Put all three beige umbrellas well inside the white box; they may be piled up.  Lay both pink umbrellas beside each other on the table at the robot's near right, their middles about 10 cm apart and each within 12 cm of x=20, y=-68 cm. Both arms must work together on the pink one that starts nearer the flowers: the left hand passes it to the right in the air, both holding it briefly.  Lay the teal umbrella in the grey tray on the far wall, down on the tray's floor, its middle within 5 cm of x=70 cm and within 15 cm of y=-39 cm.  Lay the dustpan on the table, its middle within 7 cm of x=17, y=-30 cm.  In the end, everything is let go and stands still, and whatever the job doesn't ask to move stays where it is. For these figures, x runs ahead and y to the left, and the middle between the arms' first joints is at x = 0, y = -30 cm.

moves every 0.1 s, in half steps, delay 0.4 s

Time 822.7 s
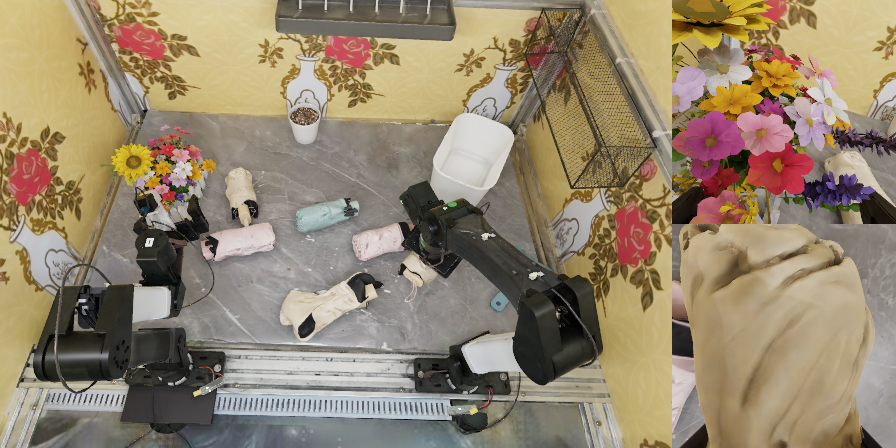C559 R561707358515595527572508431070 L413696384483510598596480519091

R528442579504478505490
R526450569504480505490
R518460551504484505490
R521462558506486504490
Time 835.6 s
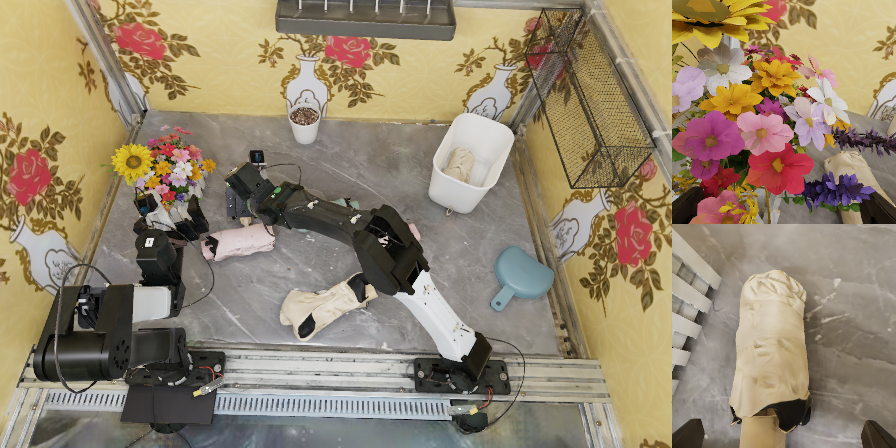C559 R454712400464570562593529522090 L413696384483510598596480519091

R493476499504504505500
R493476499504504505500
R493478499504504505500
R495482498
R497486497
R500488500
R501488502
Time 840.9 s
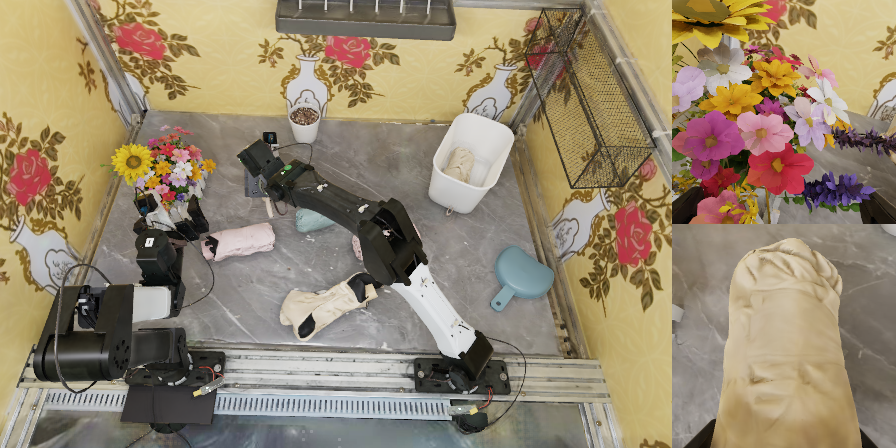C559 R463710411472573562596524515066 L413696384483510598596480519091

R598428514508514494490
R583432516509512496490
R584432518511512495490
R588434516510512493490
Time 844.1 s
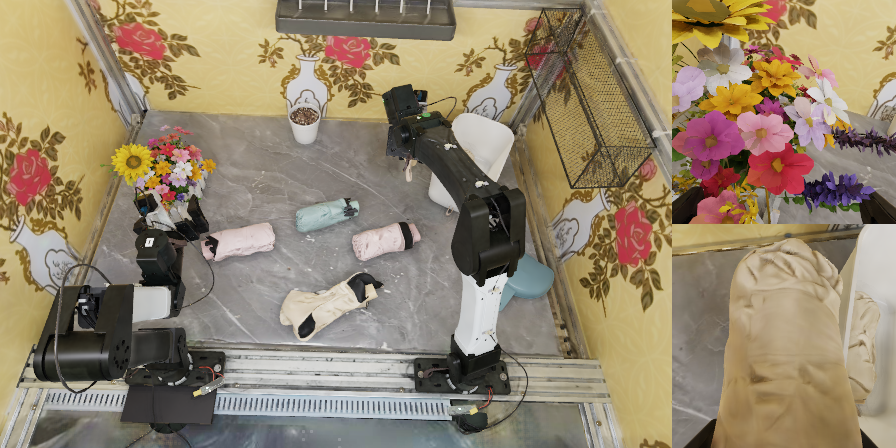C559 R556688421528577558595489470066 L413696384483510598596480518091

R595422513517514488490
R583426510517512488490
R583434516518510490490
R582440523520508491490
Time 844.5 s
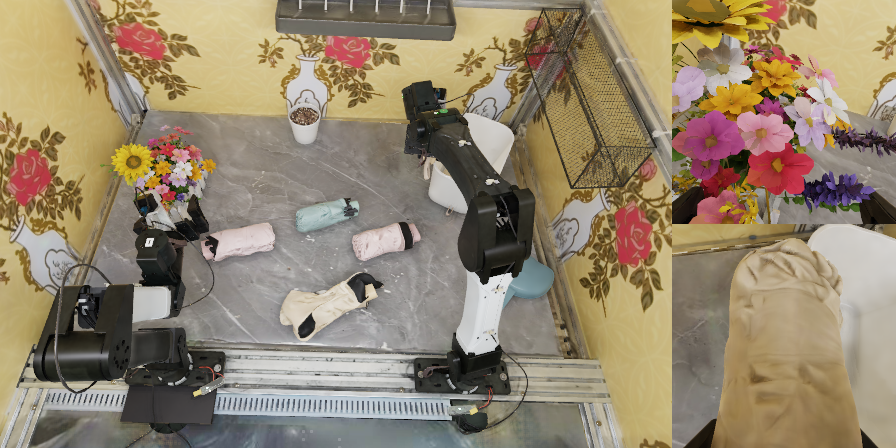C559 R568687422535576555592484465066 L413696384483510598596480518091

R584440533523508492490
R593454534527510492490
R592474532528510494490
R575490526524506494490
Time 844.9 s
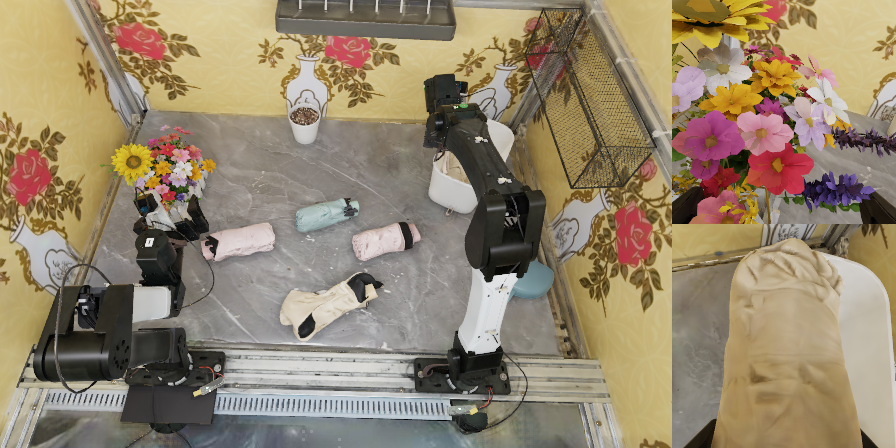C559 R580683424541574554589481460066 L413696384483510598596480518091

R548518516518504496490
R523530514516500497490
R510532513517498499490
R507536510514498498490
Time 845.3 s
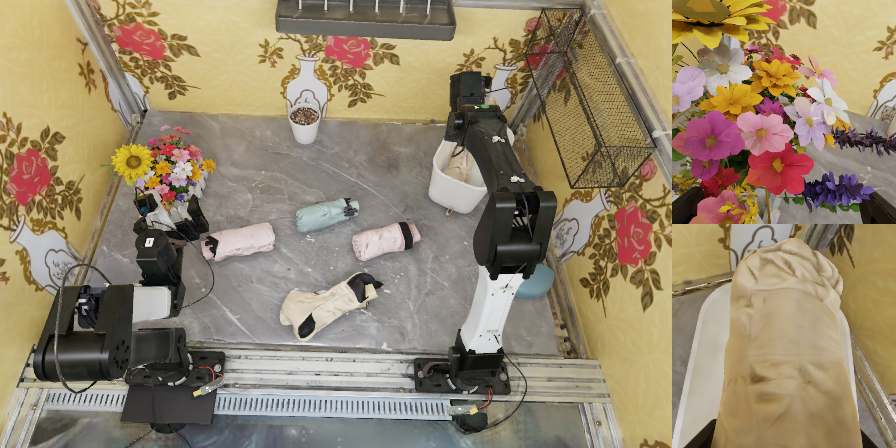C559 R593683427546569556586481453066 L413696384483510598596480518091

R506536513515498500490
R506538513515498500490
R505540511513500499490
R505538511511500500490
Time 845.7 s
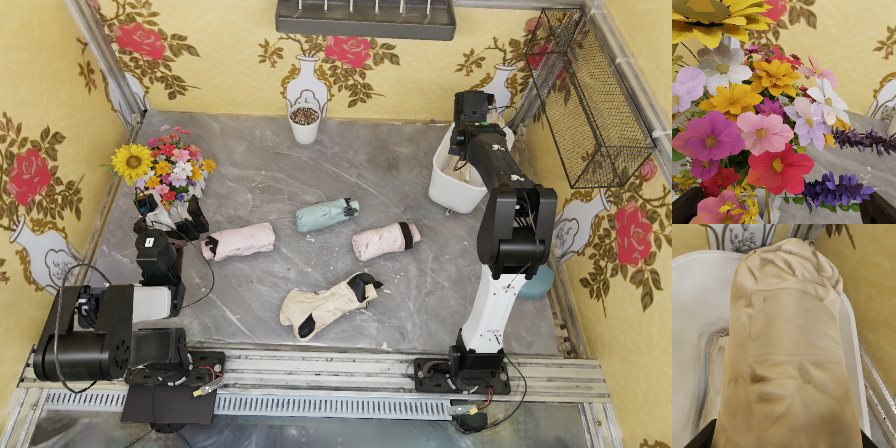C559 R597694426547569555585479452066 L413696384483510598596480518091

R506534513508500499490
R507528510508500499490
R508522508506500499490
R507516506504500500490
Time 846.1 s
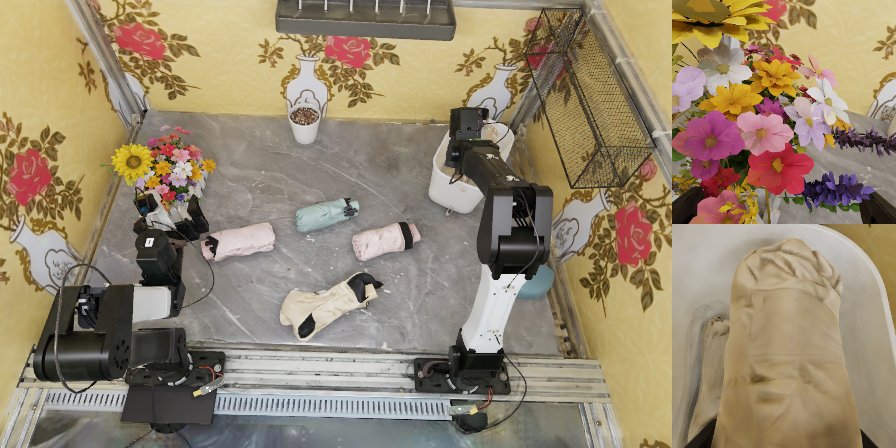C559 R597703425547569555585480452066 L413696384483510598596480518091

R506514504
R505514502502500499490
R506516499
R506516499
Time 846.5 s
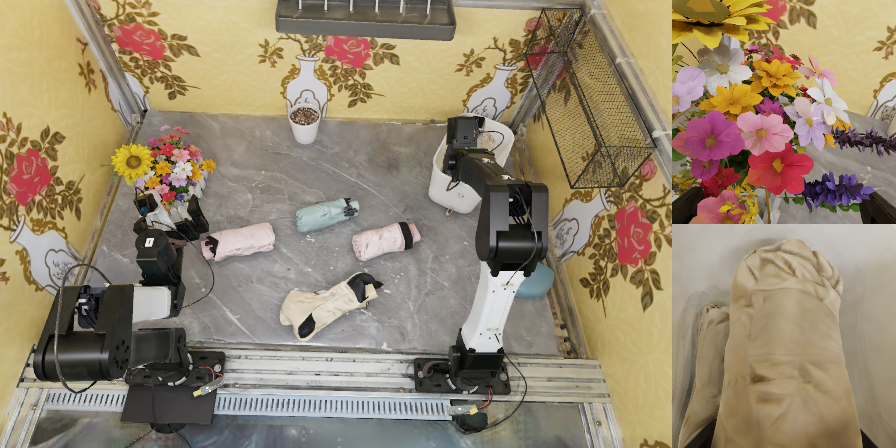C559 R597709425547569555585479452066 L413696384483510598596480518091

R506518499500500500490
R506516499
R506512499
R506508499
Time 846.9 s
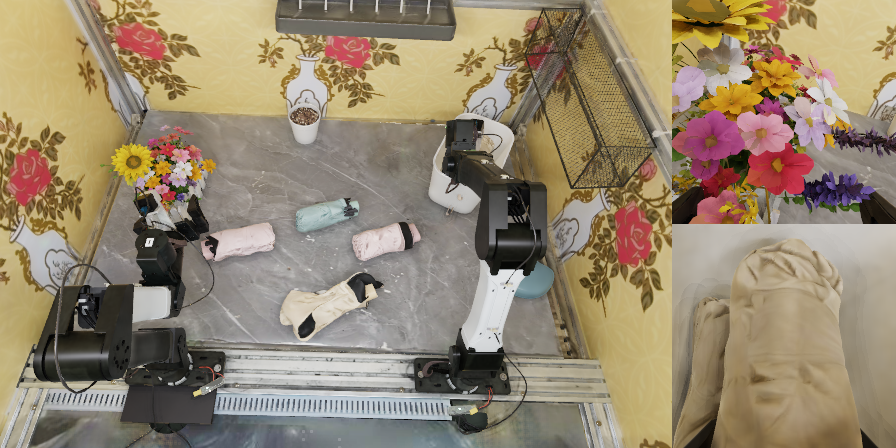C559 R597711424547569554585479452066 L413696384483510598596480518091

R506508499
R506508499
R506508499
R504508500
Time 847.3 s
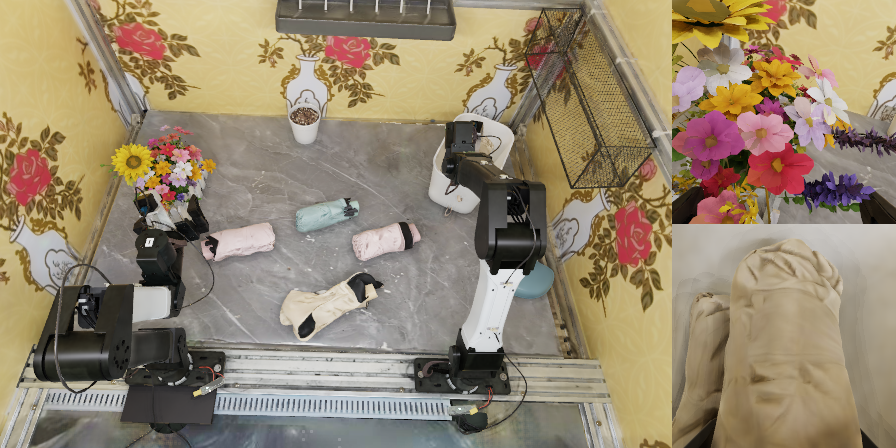C559 R597712424547569554585479452066 L413696384483510598596480518091

R504508500
R504506498
R504506498
R504506498
R504506498
R504508498
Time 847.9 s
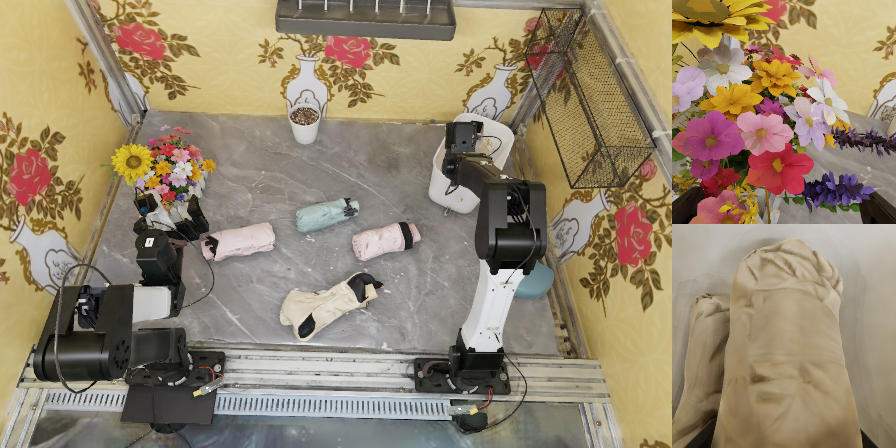C559 R597713424547569555585479452066 L413696384483510598596480518091

R504506498
R504508498
R503508497
R503508497
R503508497
R503508497
R503508497
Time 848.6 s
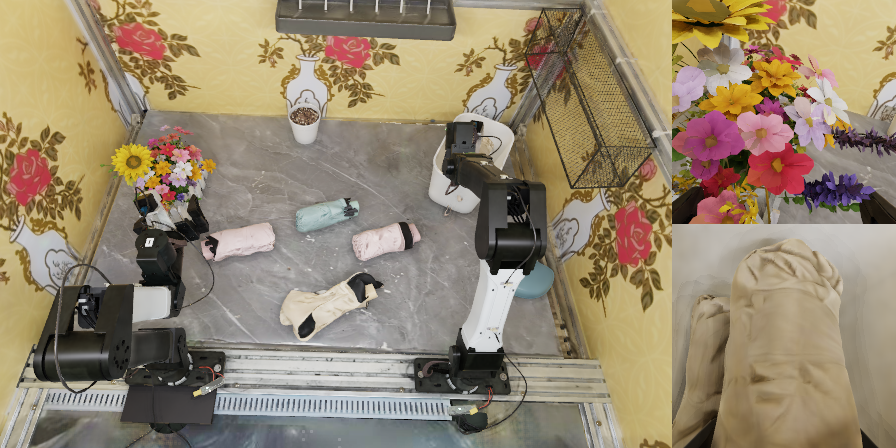C559 R597712425547569555586479453066 L413696384483510598596480518091

R503508497
R503508497498500501516
R503508497497500499516
R502508495497500499515
R499510492
R498512490494498501500
R497512488491500500500
R490510482483488501500
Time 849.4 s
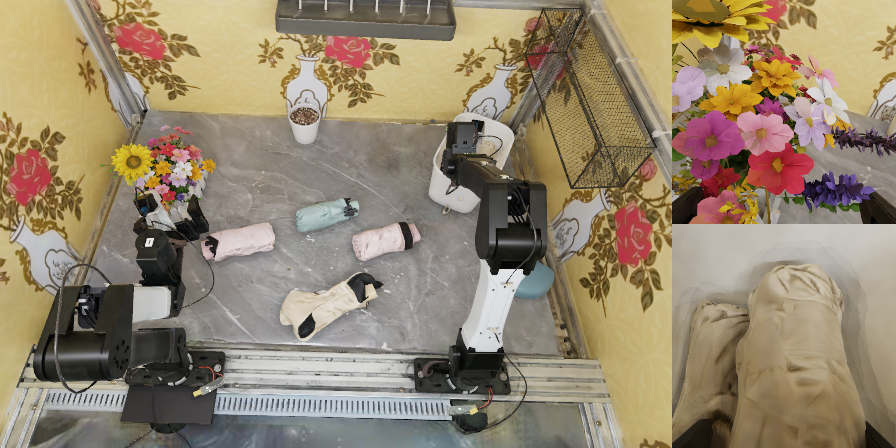C559 R598712425547568556585480452081 L413696384483510598596480518091

R483506477475476502500
R478488470467464504500
R478468464462456503500
R479432466464450503500
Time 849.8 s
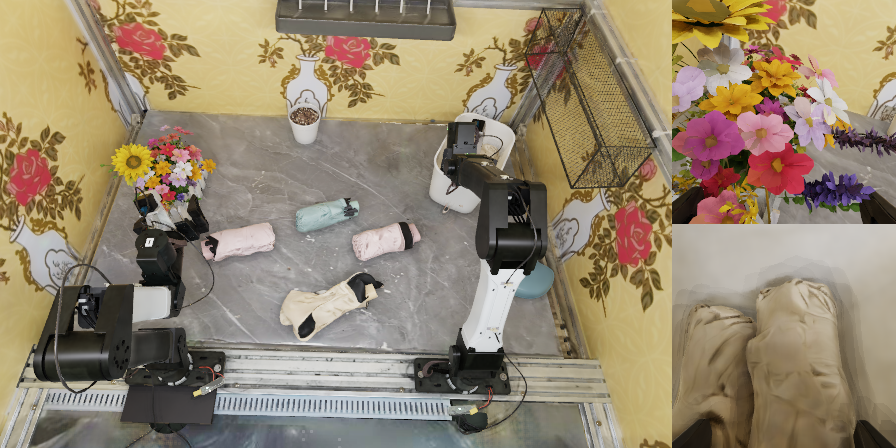C559 R598712426547567557585481452081 L413696384483510598596480518091

R479400468468444501500
R480378469473442503500
R477370468473440503500
R476370469477442501500
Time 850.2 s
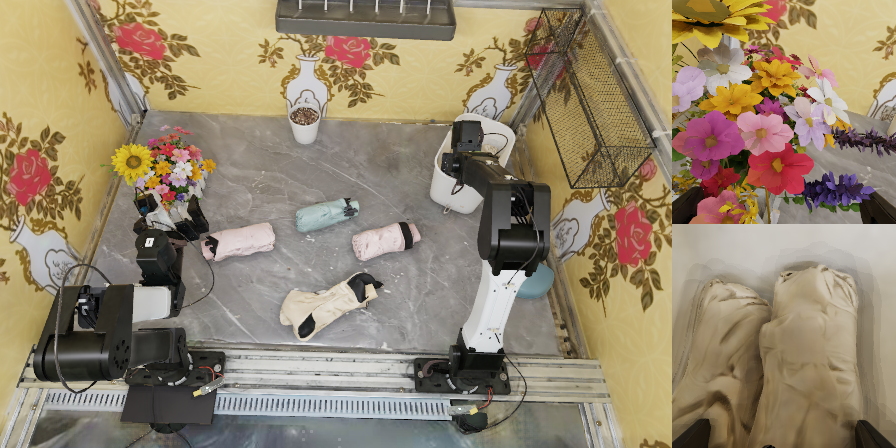C559 R597713424539574555592477467081 L413696384483510598596480518091

R473374468477442501500
R456384460482442499500
R442396453487442499500
R423438433482442499509
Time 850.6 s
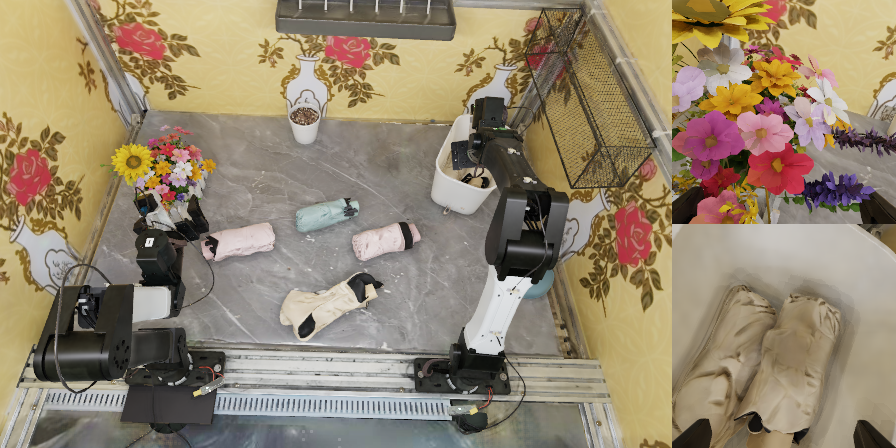C559 R597697424525580554596475492081 L413696384483510598596480518091

R409454417480442500509
R425456428487456501505
R418464427487454501500
R413480420486452502500
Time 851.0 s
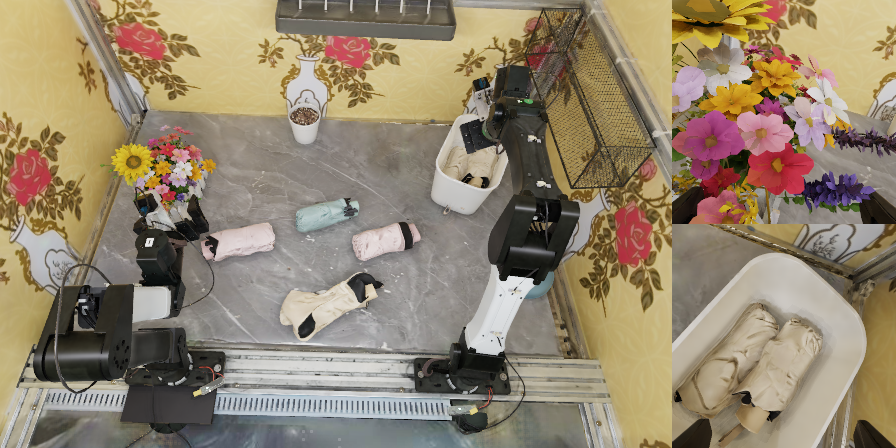C559 R595680423514582556595473517083 L413696384483510598596480518091

R425490428486460502500
R421490423486458502500
R419488420486456502500
R429488426486460502500
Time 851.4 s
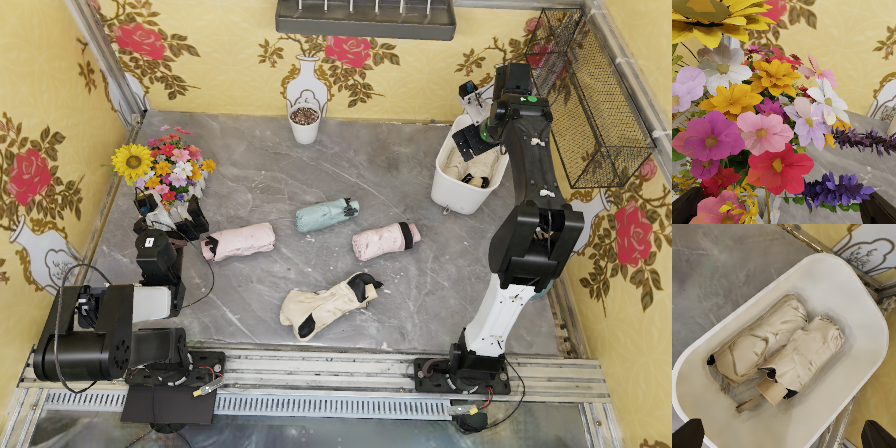C559 R587677416504585553589473537090 L413696384483510598596480518091

R424488422486458502500
R420490417486456502500
R429492422486462502500
R425490417484458503500
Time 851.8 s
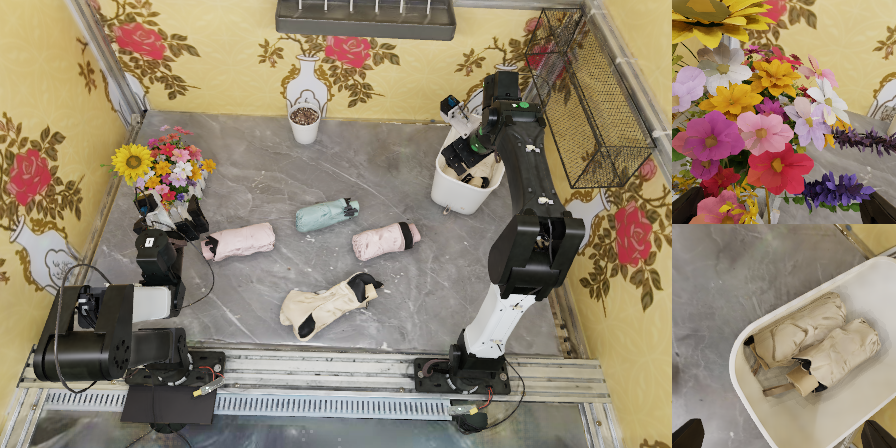C559 R578679408496588546580475554090 L413696384483510598596480518091

R424492415484456503500
R433494420484462503500
R428494414484458503500
R426492410484456503500
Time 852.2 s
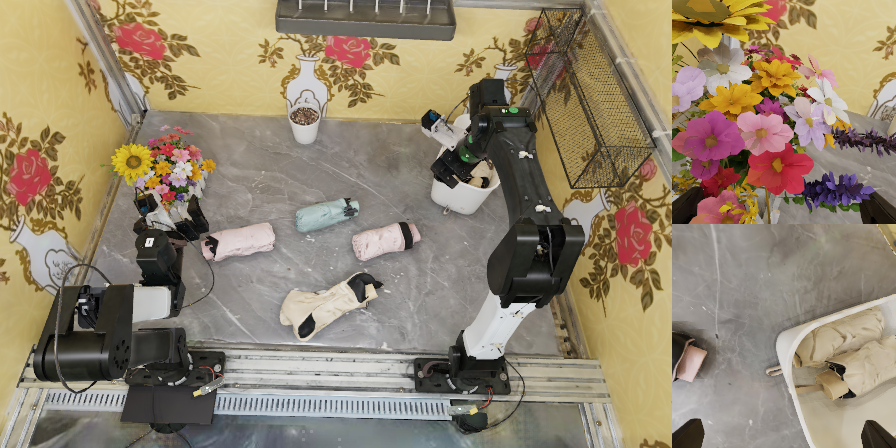C559 R569680401490591540569478568090 L413696384483510598596480518091

R436492419486462504500
R432492414485460505500
R430494410484458503500
R438492418484462503500
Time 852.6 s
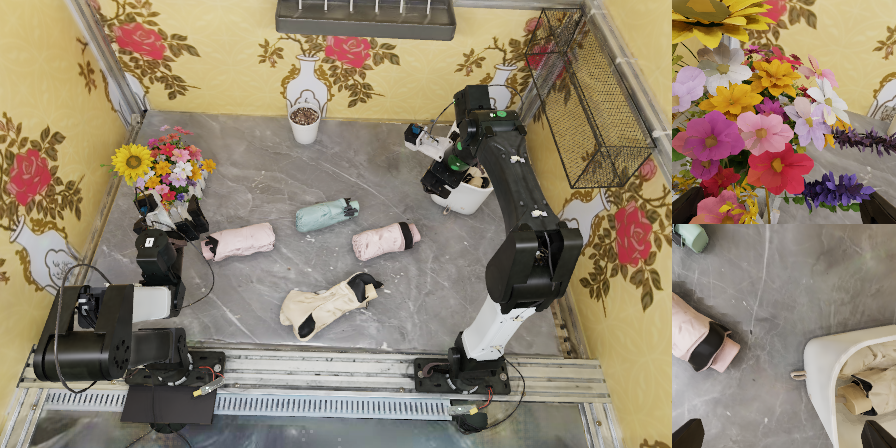C559 R561682394484593532556481581090 L413696384483510598596480518091

R435492411482460504500
R436494408482458504500
R443492414484462503500
R438494407482460504500
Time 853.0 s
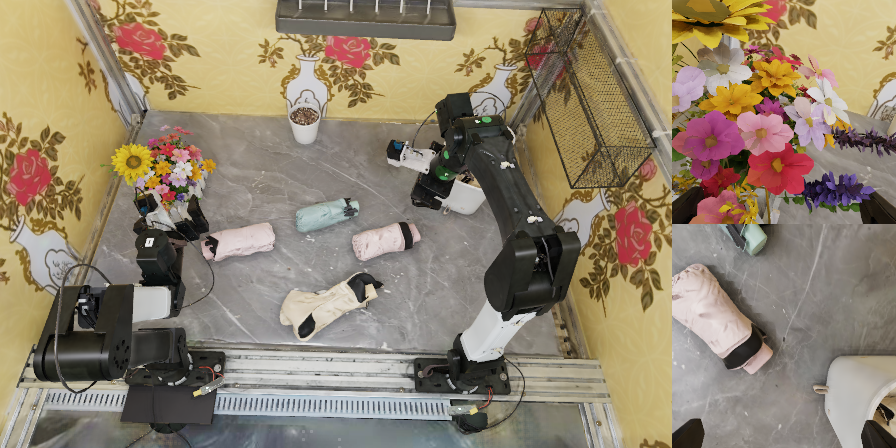C559 R551683387480595525540485590090 L413696384483510598596480518091

R437494405482458504500
R446492412485464505500
R443492409483460505500
R441492406482458504500
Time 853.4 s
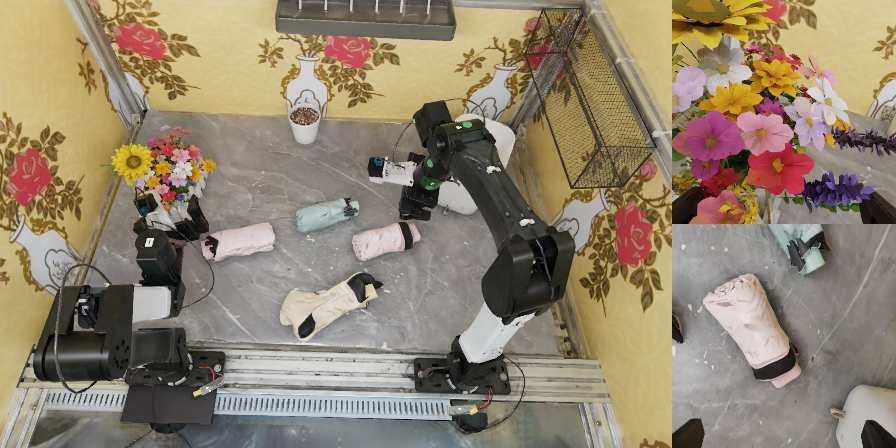C559 R542685380477596516523489597090 L413696384483510598596480518091

R448490411482462504500
R446494406479460502500
R447498403478460501500
R456500410478464501500
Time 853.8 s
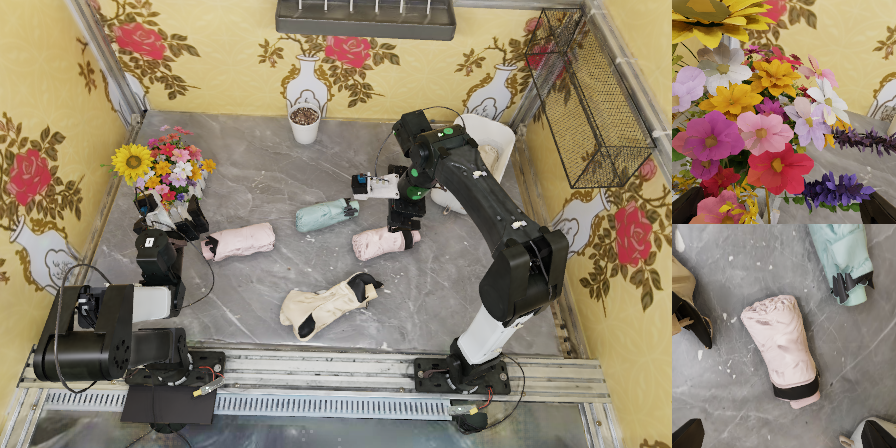C559 R534687373476597508506493600090 L413696384483510598596480518091

R450504406476460500500
R450510406473458499500
R461510415475464498500
R449508418478464501500
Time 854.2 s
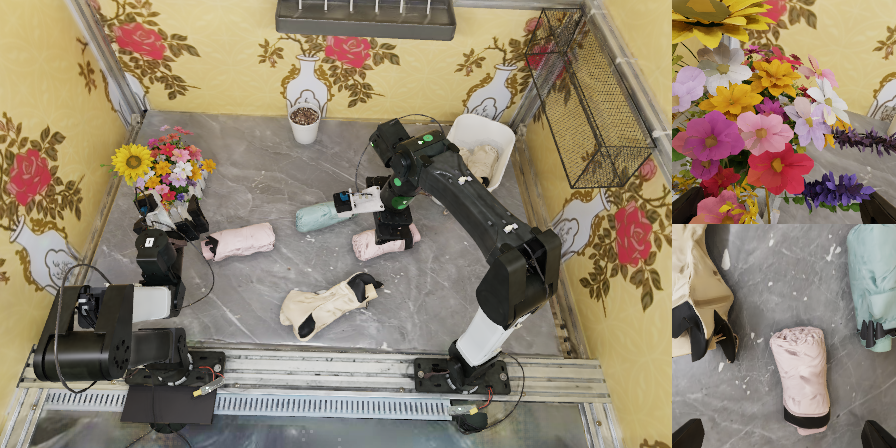C559 R524687364474597501487496599090 L413696384483510598596480518091

R443506424481464502500
R449504433483468501500
R455508432482476499500
R467504434484486498500
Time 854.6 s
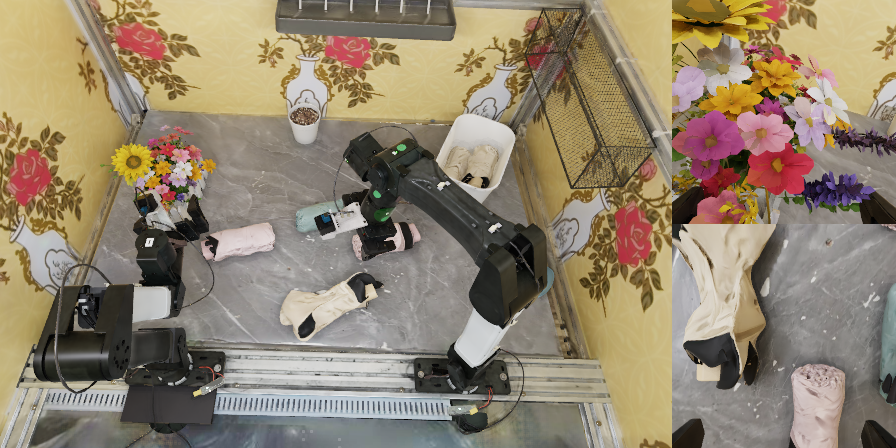C559 R515690356475597491469501595090 L413696384483510598596480518091

R473504433485490496500
R478508433482494495500
R486512438482498493500
R495508450483500492500
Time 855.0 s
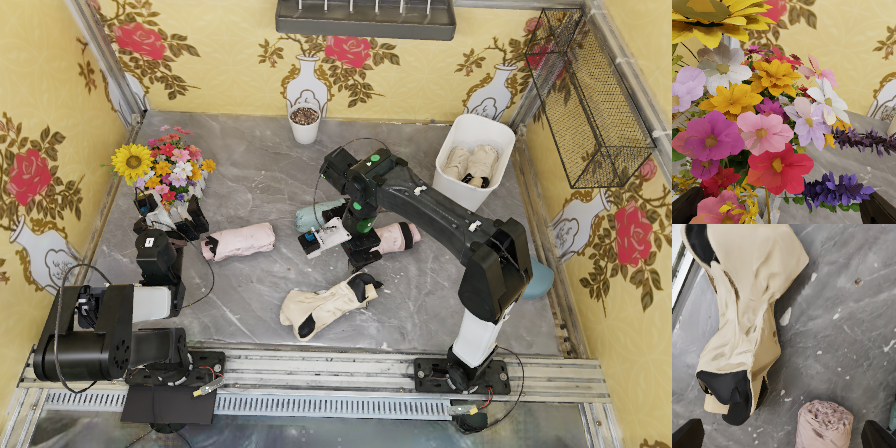C559 R507694350478596484456505590090 L413696384483510598596480518091

R502506454483498492500
R506508458483498492500
R508512457481498491500
R508512457480498489500
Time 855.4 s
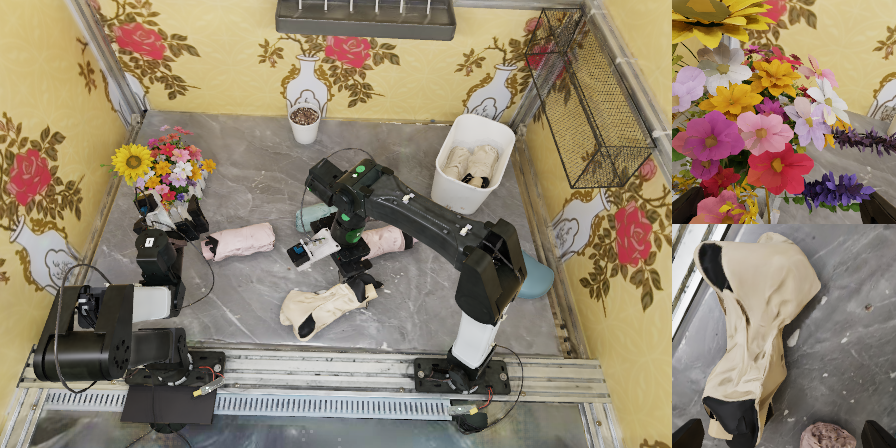C559 R503696345479596482453506588090 L413696384483510598596480518091

R507512456480496489500
R506510454482496488500
R509502455483496490500
R510498458484498494500
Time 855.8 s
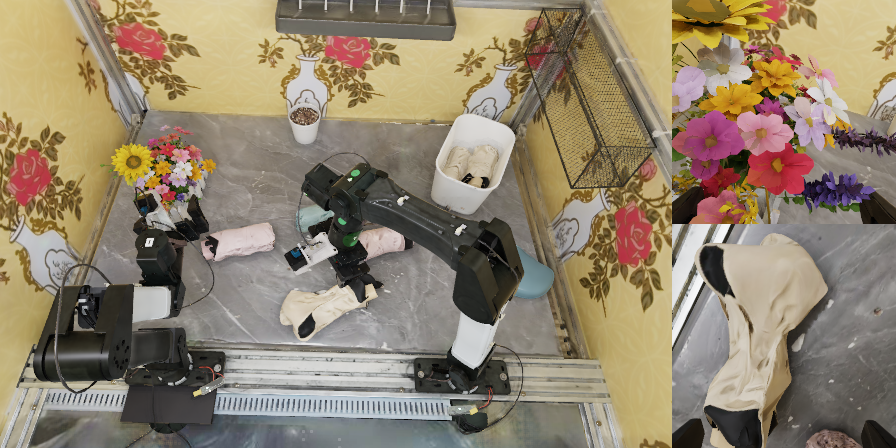C559 R502698344481596481453508588090 L413696384483510598596480518091

R512494462484498494500
R512492462486498493500
R510490463487498495500
R510490463487498495500
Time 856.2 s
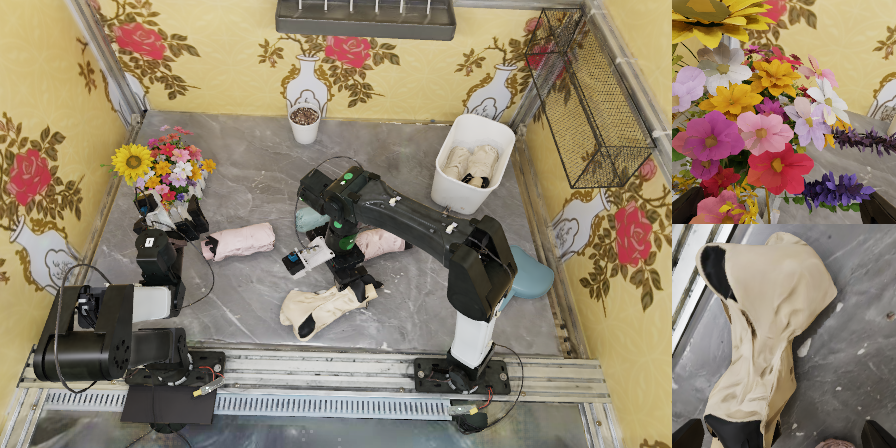C559 R502701343484596479453511587090 L413696384483510598596480518091

R510490463487498495500
R510490463487498495500
R510490463487498495500
R512490467487500495500
R512492473489500494500
R512492482491500495500
R510492487494500496500
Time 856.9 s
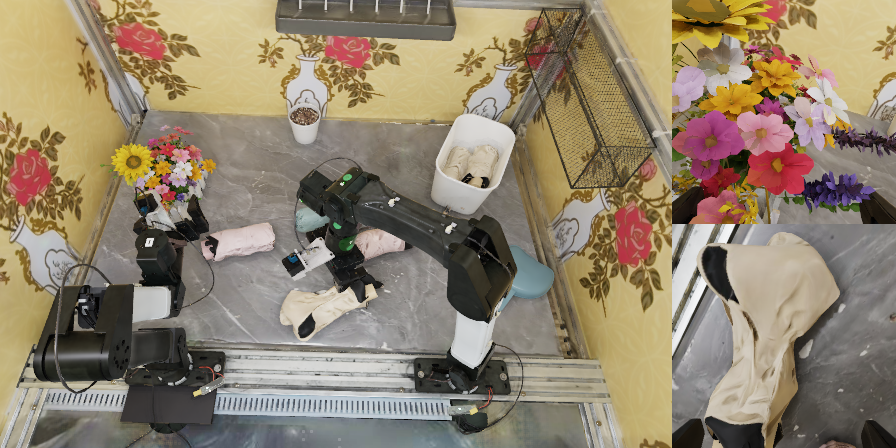C559 R502701342484596478452512587090 L413696384483510598596480518091

R509492490
R507492491
R505492491
R505492491
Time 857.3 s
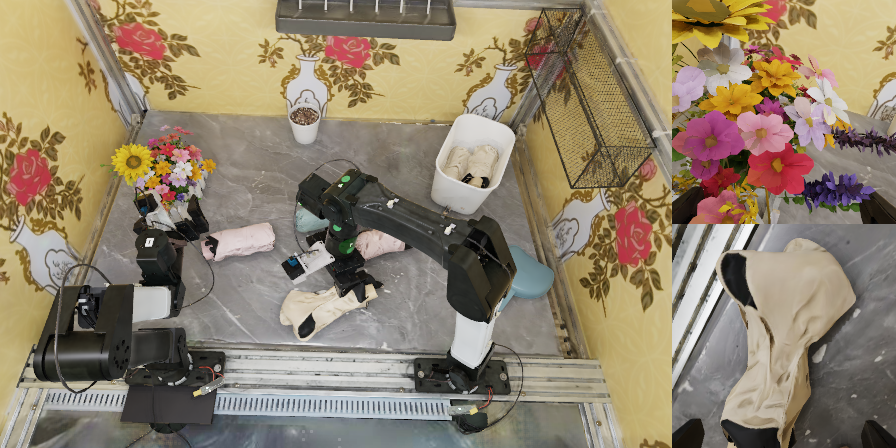C559 R502701339486596474453516587090 L413696384483510598596480518091

R505492491
R505494491
R505494491
R504494494
R504494494
R503494497
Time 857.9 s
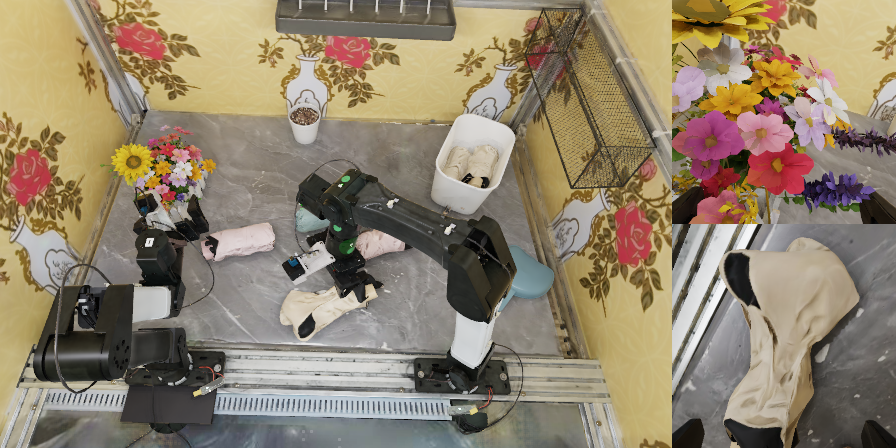C559 R503701339486595474453517586090 L413696384483510598596480518091

R503494497
R503494497
R503494497
R494510502502500506500
R483526507507502510500
R485548505507502510500
R484556503508502509500
R482556499509500511500
R480554498509500511500
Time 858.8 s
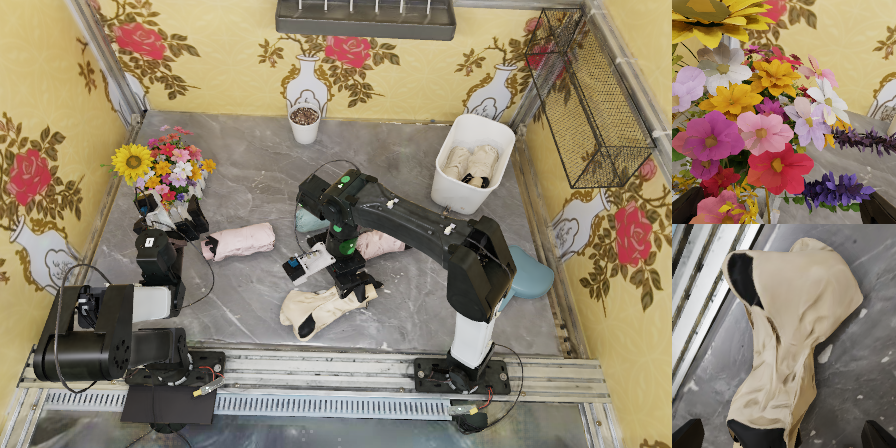C559 R503702338486595473453518586090 L413696384483510598596480518091

R481554497507500510500
R481554497506502508500
R492552491502500504500
R502552484499500498500
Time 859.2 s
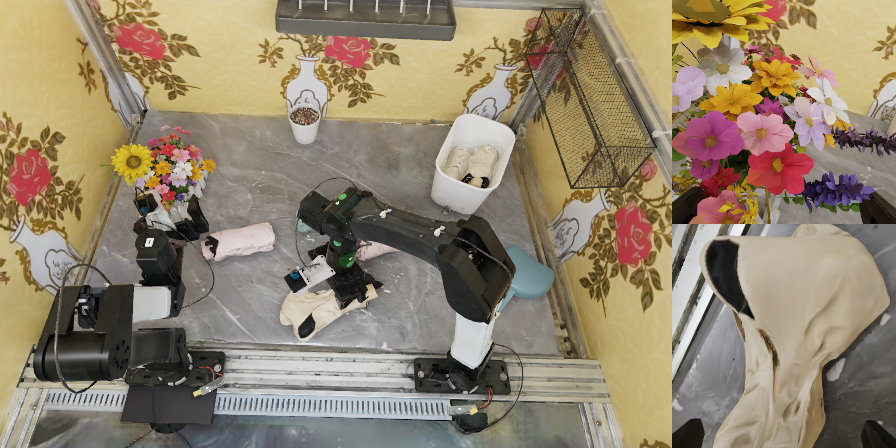C559 R503713336487595473453518586090 L413696384483510598596480518091

R502538488497500499460
R500524496499500498460
R497512499500500500460
R498512501500500500460
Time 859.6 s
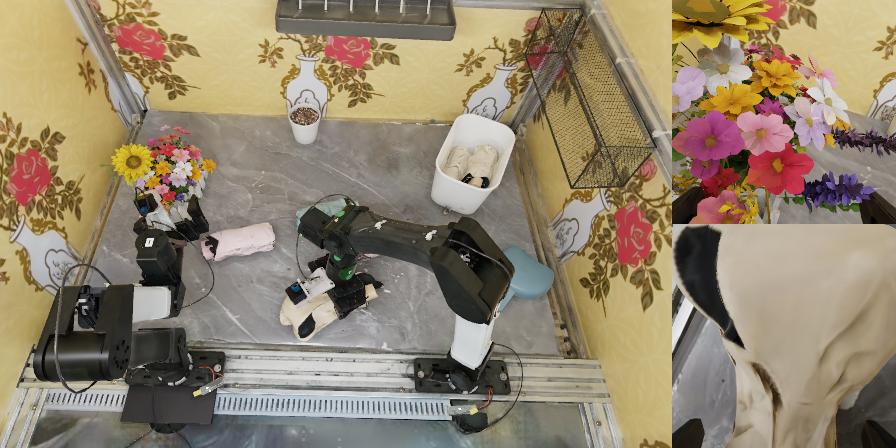C559 R503721334486595473453517586090 L413696384483510598596480518091

R498512501500500500460
R508492492496514495490
R516472487494526492490
R517434488495542493490
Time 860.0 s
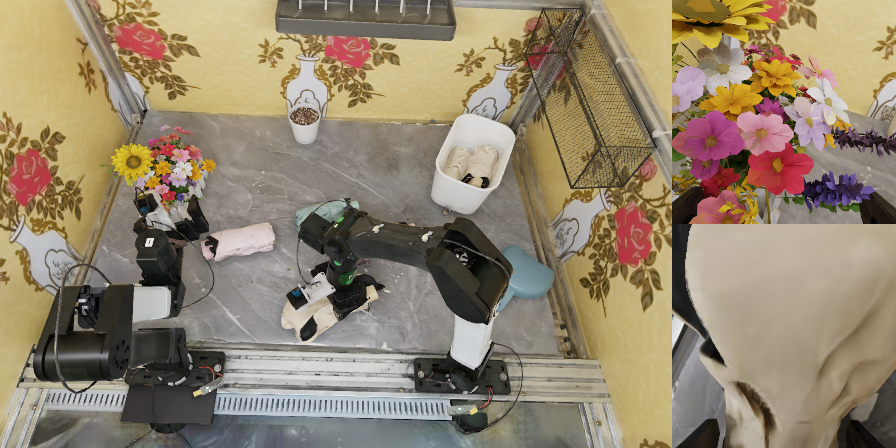C559 R503723333486595473453518586073 L413696384483510598596480518091

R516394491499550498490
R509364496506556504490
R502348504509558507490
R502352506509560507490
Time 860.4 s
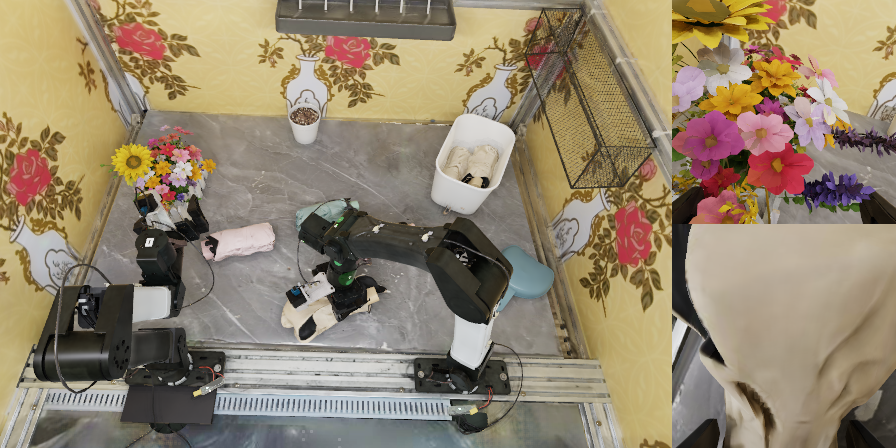C559 R504723332487595472459521589073 L413696384483510598596480518091

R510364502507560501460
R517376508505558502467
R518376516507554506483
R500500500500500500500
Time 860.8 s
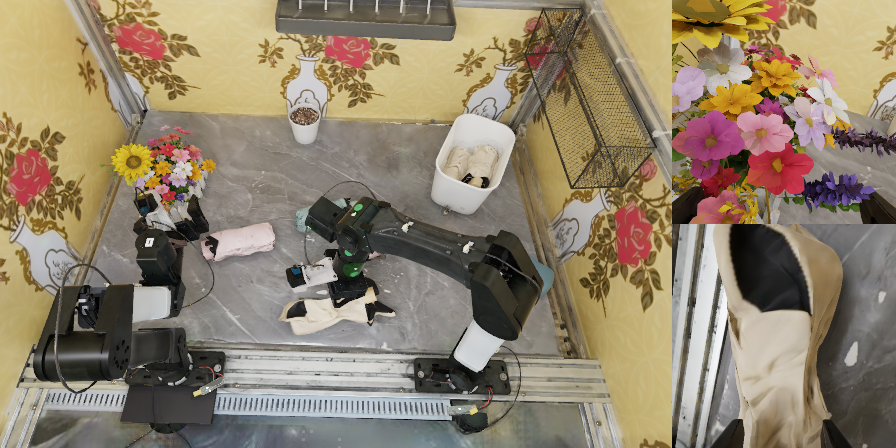C559 R504703332477595479483517597039 L413696384483510598596480518091

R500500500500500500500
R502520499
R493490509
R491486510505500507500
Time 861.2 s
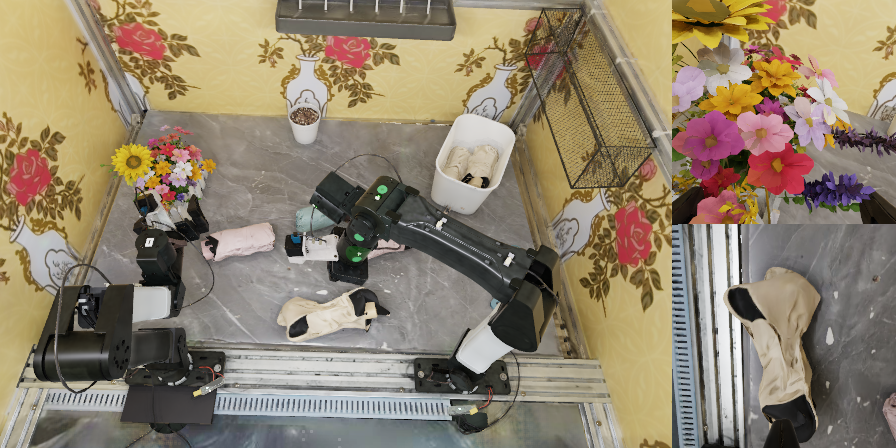C559 R503684333468594488506515599000 L413696384483510598596480518091

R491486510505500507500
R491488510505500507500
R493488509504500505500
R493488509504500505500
